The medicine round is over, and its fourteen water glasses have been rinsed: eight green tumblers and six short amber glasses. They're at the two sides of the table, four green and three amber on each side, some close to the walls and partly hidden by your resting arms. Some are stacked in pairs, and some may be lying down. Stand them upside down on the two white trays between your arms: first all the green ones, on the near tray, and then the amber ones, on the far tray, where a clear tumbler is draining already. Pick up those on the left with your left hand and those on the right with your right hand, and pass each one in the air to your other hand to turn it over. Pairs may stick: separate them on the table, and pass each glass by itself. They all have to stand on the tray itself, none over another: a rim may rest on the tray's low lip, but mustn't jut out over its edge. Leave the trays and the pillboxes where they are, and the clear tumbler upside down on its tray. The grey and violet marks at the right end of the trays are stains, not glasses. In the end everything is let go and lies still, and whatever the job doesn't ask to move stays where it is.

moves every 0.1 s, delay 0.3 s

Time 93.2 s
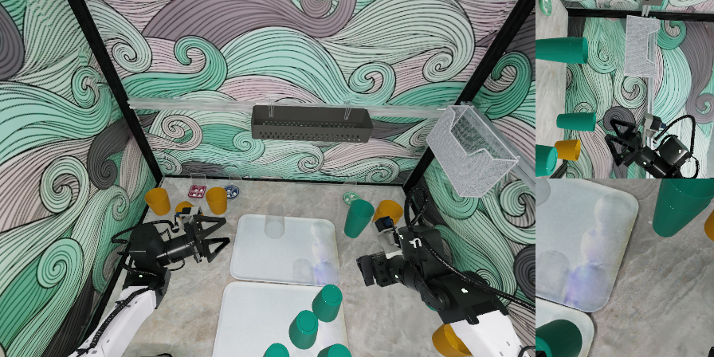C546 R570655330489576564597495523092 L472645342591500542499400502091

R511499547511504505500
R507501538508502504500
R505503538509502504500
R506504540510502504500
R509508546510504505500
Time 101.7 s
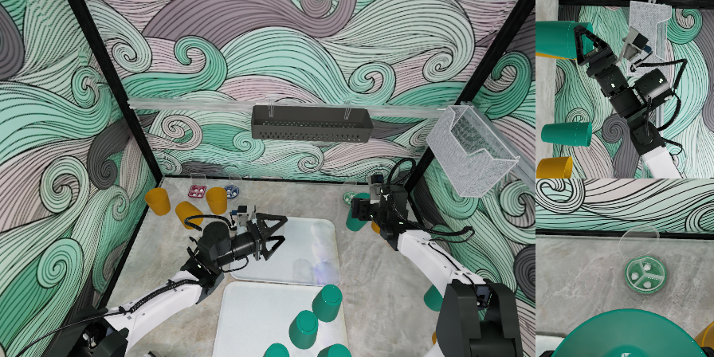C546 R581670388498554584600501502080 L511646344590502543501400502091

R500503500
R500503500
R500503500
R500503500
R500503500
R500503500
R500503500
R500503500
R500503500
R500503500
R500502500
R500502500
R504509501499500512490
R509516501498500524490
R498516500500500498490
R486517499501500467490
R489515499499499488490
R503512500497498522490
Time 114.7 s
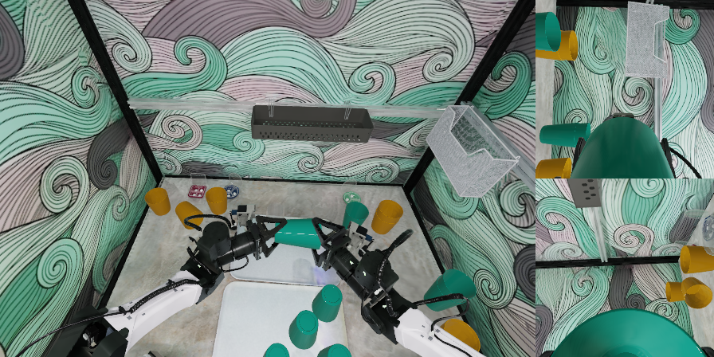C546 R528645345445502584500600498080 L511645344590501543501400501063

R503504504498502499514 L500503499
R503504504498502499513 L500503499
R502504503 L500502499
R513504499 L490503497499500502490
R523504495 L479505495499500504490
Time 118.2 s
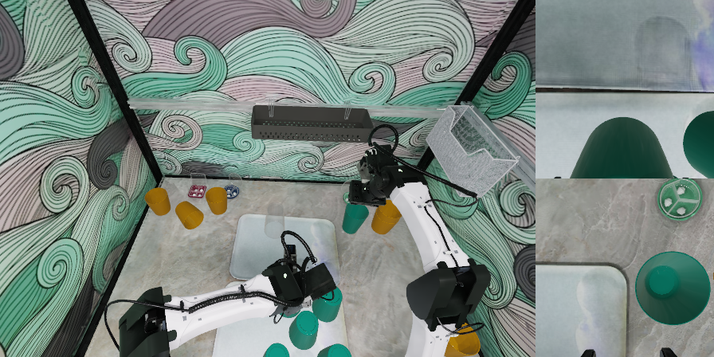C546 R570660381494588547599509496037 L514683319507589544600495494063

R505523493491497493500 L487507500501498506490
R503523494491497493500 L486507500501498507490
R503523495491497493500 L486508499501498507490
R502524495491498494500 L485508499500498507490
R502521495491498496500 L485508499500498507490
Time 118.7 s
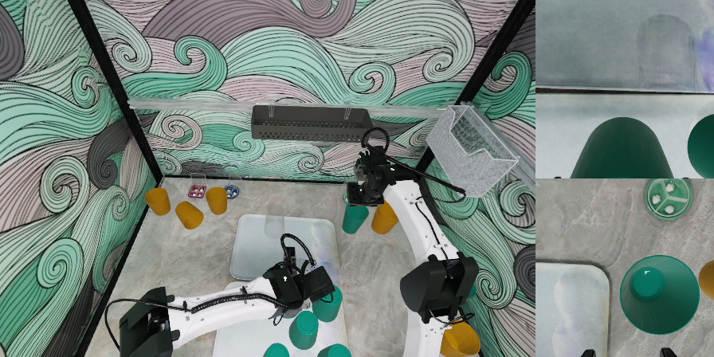C546 R571664383500590544600500499037 L514685319507589545600495494063

R502516494492499497500 L485508499500498507490
R502513493493499498500 L485508499500498507490
R502513492493499498500 L485508499500498507490
R502514492492499498500 L486507499500498507490
R502514492492499498500 L489505499500499506490
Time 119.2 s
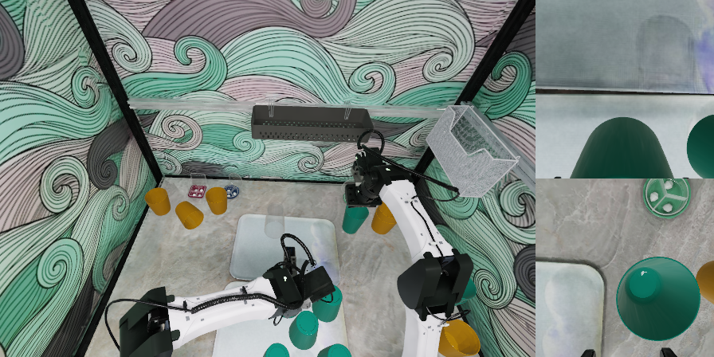C546 R572667384503591542600497500037 L514685319507589546600495494063

R502514492492499498500 L492503499500499504490
R502514491492499498500 L494502499
R502515491492499498500 L495502499
R502514492493499498500 L495501499
R502511492494499498500 L495501499
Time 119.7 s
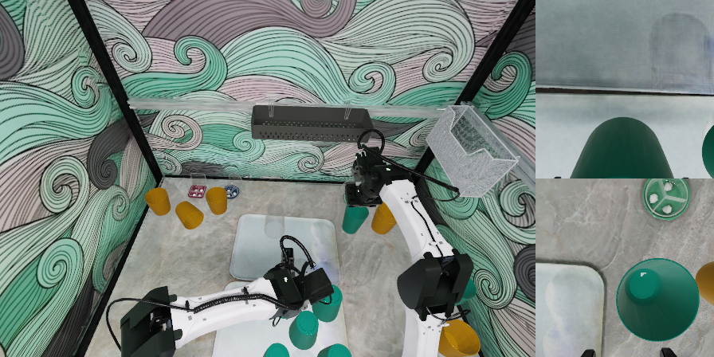C546 R572667384503591542600497500037 L512686319503589546600499495063

R502511492494499498500 L495501499
R502511492494499498500 L496501499
R501511492494499498500 L496501499
R501511492494499498500 L496501499
R501511493494499499500 L497501499
R501510494494499499500 L497501499
R500510494495499499500 L497501499
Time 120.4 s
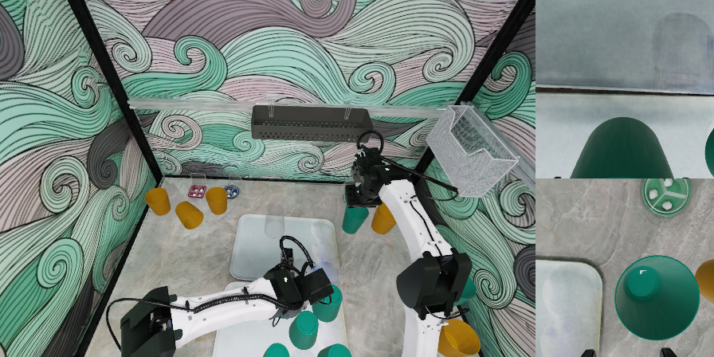C546 R572668383504591541600496500037 L511687319502589546600500496063

R500508494495499499500 L497501499
R500506495496500499500 L497501499
R500506495496500499500 L497501499
R500506495496500499500
R500506496497500500500
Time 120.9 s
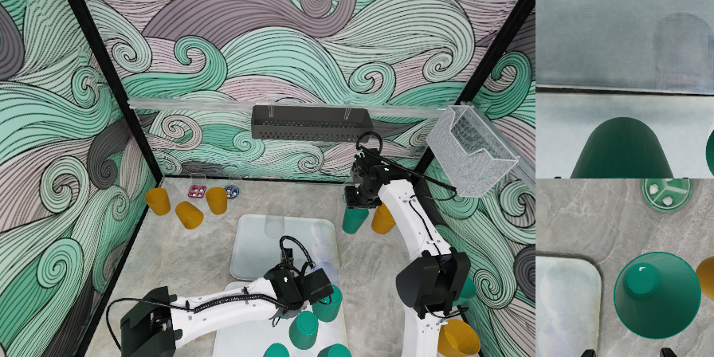C546 R572669383504592539600495501037 L511687319502589546600500496063

R500506496497500500500
R500506496497500500500
R498514499497500500500 L501503502
R496522503497500500500 L501506505
R494535508497500500500 L502508507
R493544514497500500500 L503509508
R494537512 L504506507
R497533512 L503503506
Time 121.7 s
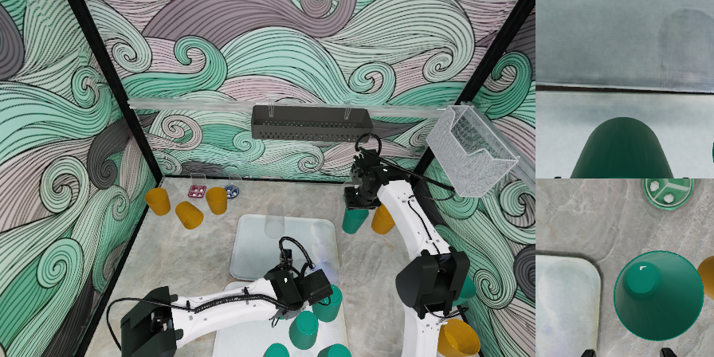C546 R572671383504592538600495501037 L510688319500589546600502496063

R499529511 L503501506
R499529511 L502500506501501499516
R500533510 L502500506500501499516
R501533509498500500490 L502500505500501499515
R501530508498500500490 L501500505
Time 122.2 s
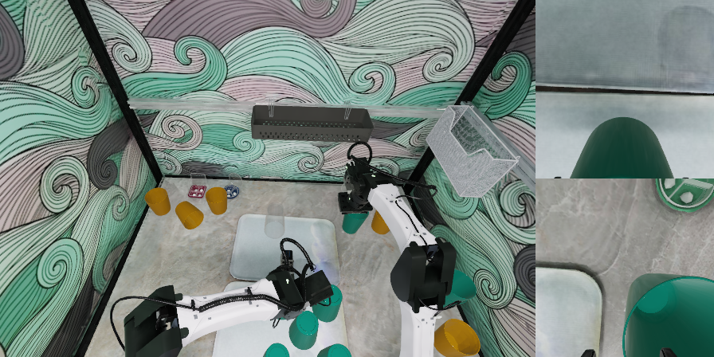C546 R570683388504593537600495502037 L511690319500589546600502496063

R502520505499500500480 L502489504
R502514502499501500485 L502479503
R503509499499501500488 L502464502500500497500
R503507499498500500495 L502452502500500496500
R503507498 L500452501500500495500
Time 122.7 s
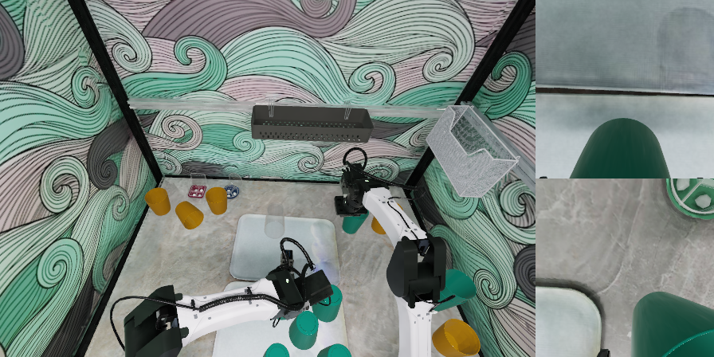C546 R570692391504593537600495501014 L511689320500589546600502496078

R503506498 L497454503500501488500
R503505498 L495457506499501481500
R503493496498501501491 L496463510499501475500
R502482494498500502491 L500471511499502473500
R500469490498500507492 L507479510499504473500
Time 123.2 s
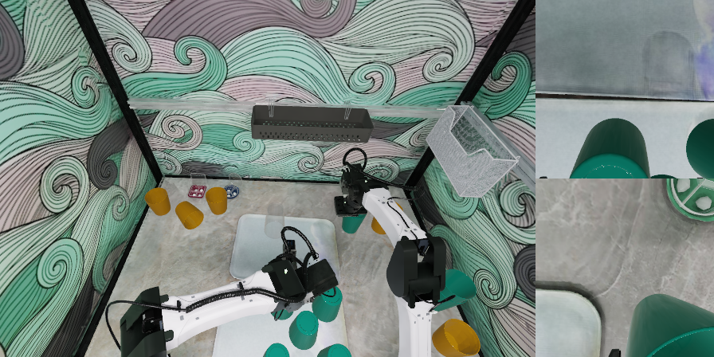C546 R570692391504593538600495501009 L512676321505588547600496496078

R497458487498501511492 L513482510500505473500
R495458484498501513492 L516481509501505475500
R494456479498501519492 L516476511502505473500
R493455474498502524493 L516471513502505470500
R490453472498502528493 L514469514503505467500
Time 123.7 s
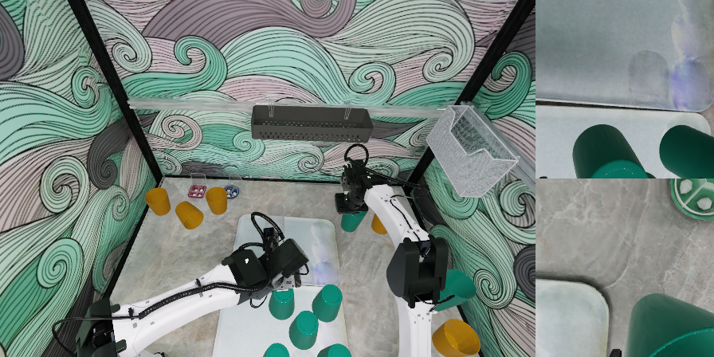C546 R568686390500593536600499503008 L507670325525586545596472500078

R487455470498502531493 L514466515504505466500
R484460470498501532493 L516464514504505465500
R482465470497501533493 L517461514505505464500
R481463473498501533493 L517460514505505463500
R480460475500501534493 L516458514506505463500
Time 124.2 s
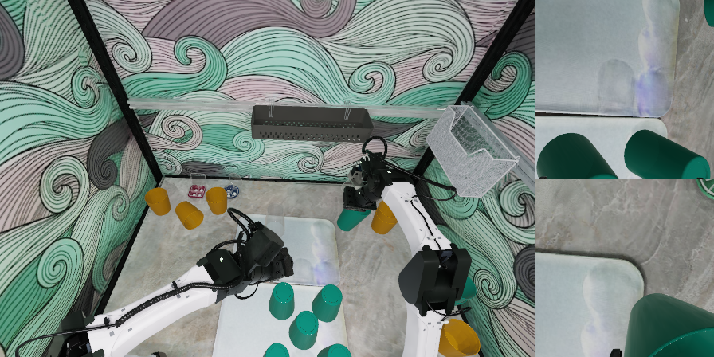C546 R565672382473590535596529500008 L507667330550575543583444503078

R479456476501501534493 L516455515506505463500
R479454476501500535493 L515453514507506463500
R480453478502500535493 L514451513508506462514
R481453477502500535493 L512449512509506462514
R481454477501500535493 L511447512510505462507
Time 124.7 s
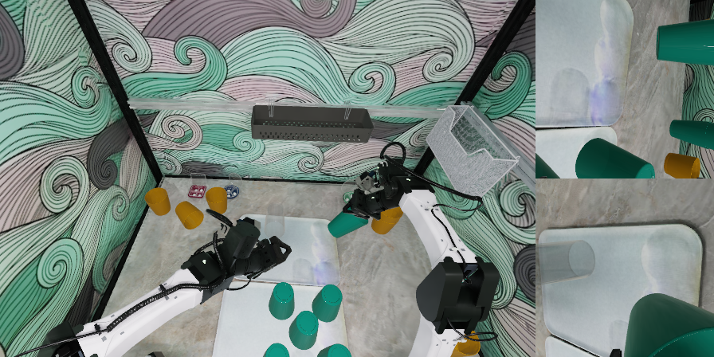C546 R561666374448578534582557495008 L508664335569558543562422507078

R481451477502500535493 L510444512511505463500
R482450477503499535493 L508446510511505465500
R483449477503499535493 L507450510510506467500
R484448477503499535493 L506457506509506473500
R484447477503499535493 L504460504509506477500
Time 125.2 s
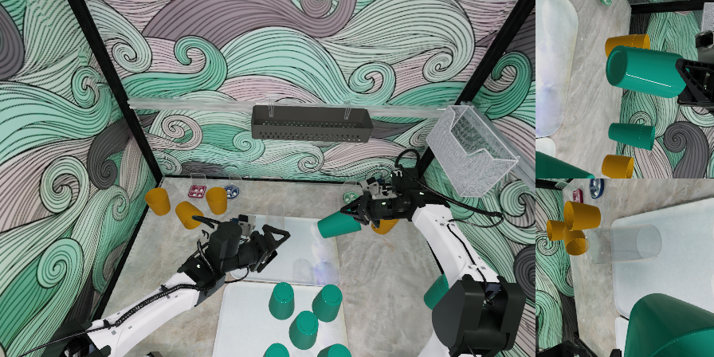C546 R554655365423553536553584491008 L510657342585528546527404509091

R482450478504498531493 L503463499510505484500
R482453480505497525493 L502468497510505488500
R483457483506497520493 L502474496509505492500
R483462484506496516493 L501479496508505494500
R487469486506496511493 L501482496507504495500
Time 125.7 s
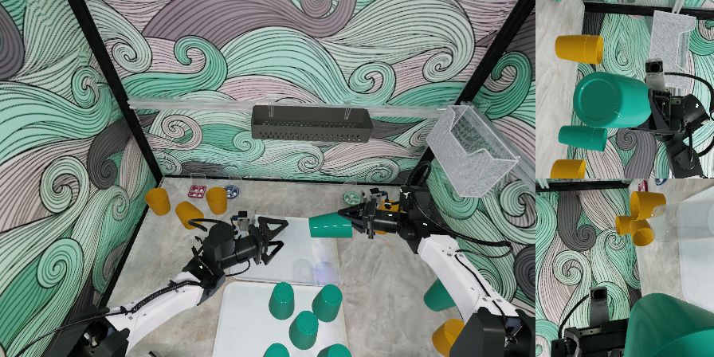C546 R549647358412526540523597487008 L511652345588510546507401509091

R489474487506496508493 L501484496507504496500
R491478488506497505493 L501484496507504496500
R490482486505497504493 L501485496507504496500
R490484487505498503493 L501485496507504497500
R491486488504498503493 L501485496507504497500
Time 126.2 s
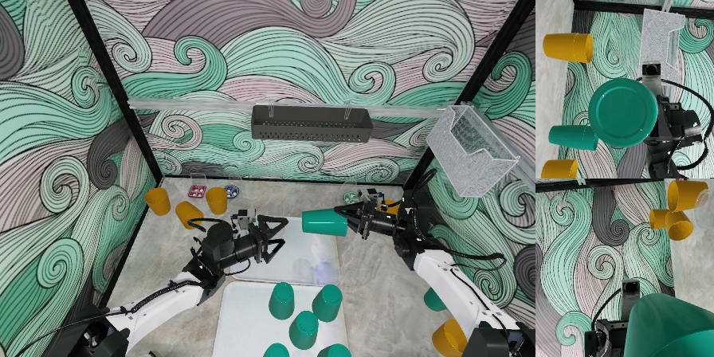C546 R544641356409512541508599490008 L511650345589507545504400508091

R492487489504499502493 L501485496507504497500
R496488491504500502493 L501485496507504497500
R498489493504500501493 L501485496507504497500
R500489494505500501493 L501485496507504497500
R500489495505499501493 L501485496507504497500
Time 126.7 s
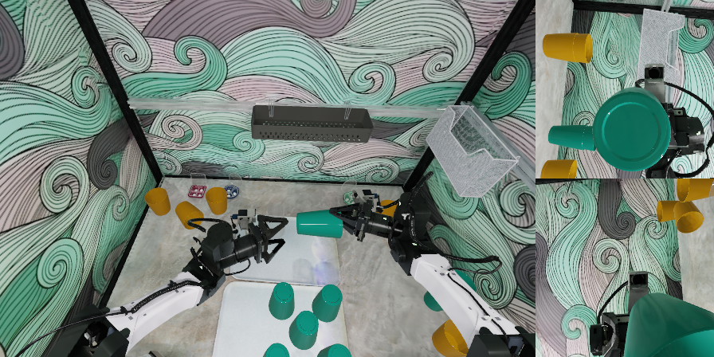C546 R541639353408509539506599490008 L511649345589507545504400507091

R500489494505499501493 L500486497506503497500
R499490494504499501493 L500489498505502498500
R500490494504499501493 L500492499504501498500
R500490494504499501493 L500494499503501499500
R499490494504499501493 L500495499
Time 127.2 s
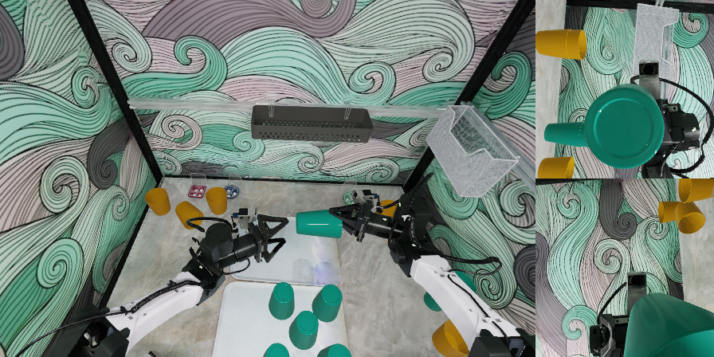C546 R540639353409509540506599491008 L512648344590504544502400505091

R499491494504499501493 L500497500
R500491494504499501493 L499497500
R500491494504499500493 L499497500
R499491494504499500493 L499497500
R499491494504499500493 L500497500
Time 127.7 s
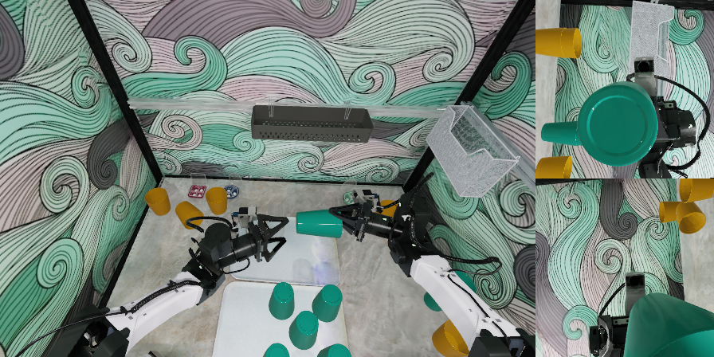C546 R540638353409509540505599491008 L512647344590502543501400503091

R500491494504499500493 L500497500
R500491494504499500493 L500497500
R500491494504499500493 L500497500
R500491494504499500493 L500497500
R499491494504499500493 L499497500
R499492494503499500493 L499497500
R500494496 L500497500
R499497497 L500497500
R499498497 L500497500
R499497497 L500497500
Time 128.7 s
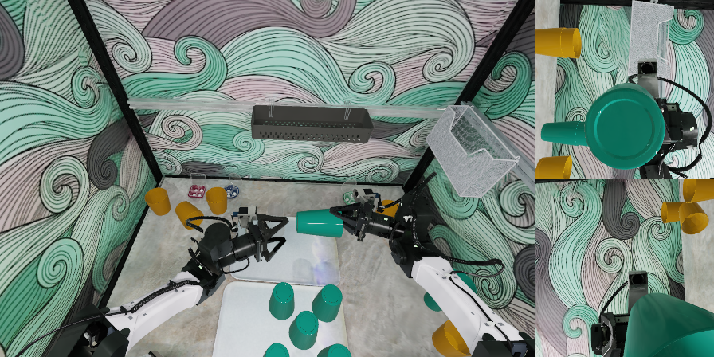C546 R541637353409508540505600493008 L512646344590502543501400503091

R499497497 L500497500
R494501494501500501493 L500498500
R489504491500501503493 L500498500
R481503486500501503493
R476498485
R475492487502502502493
R477491489503503501493
R483493493502503501493
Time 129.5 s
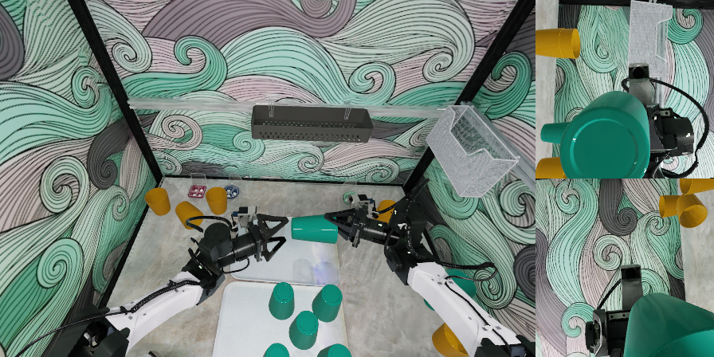C546 R536640349408508539505599490008 L512646344590502543501400502091

R487496495501504501493
R494498499500504501493 L500499500500500500460
R498498500500503501493 L500499500500500500460
R501497502 L500498500500500500460
R501500502 L500495500501500499460
